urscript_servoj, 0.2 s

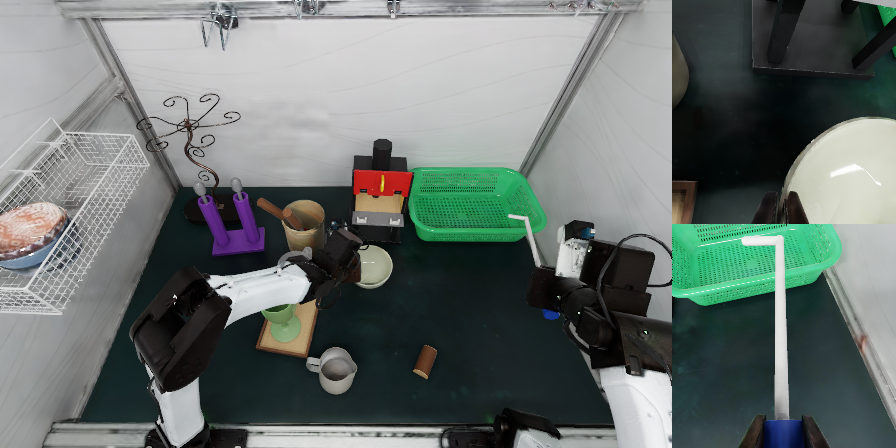R joints -14 47 60 -54 1 1, 243 -361 262, 73 -18 -66, -24 -97 0, 22. L joints -43 109 70 -8 -15 -34, 391 -4 90, 66 -28 -70, -15 -96 24, 6. Camera -78 14 792, 65 1 -76, 1 -100 -1
servoj([-0.2437, 0.8131, 1.0391, -0.9505, 0.0103, 0.0117]) # right
rq_move(196) # right
servoj([-0.7590, 1.8947, 1.2252, -0.1451, -0.2555, -0.6008]) # left
rq_move(238) # left

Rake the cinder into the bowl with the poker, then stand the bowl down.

rq_move(255) # right
servoj([-0.7570, 1.8896, 1.2309, -0.0863, -0.2597, -0.6185]) # left
rq_move(255) # left
